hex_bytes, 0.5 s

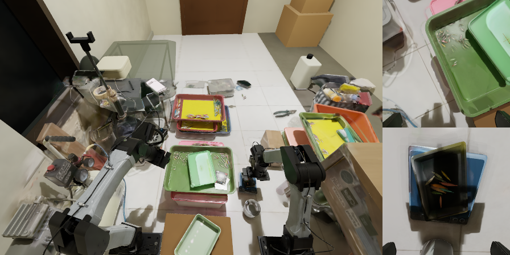R 332 934 394, -2 100 -2, 100 2 -3, 92. L -163 637 379, 19 90 38, 89 0 -45, 91. Camera 1041, -2 76 65, 100 3 0

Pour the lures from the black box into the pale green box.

8537FA80E80484D75600180080080080080080000C
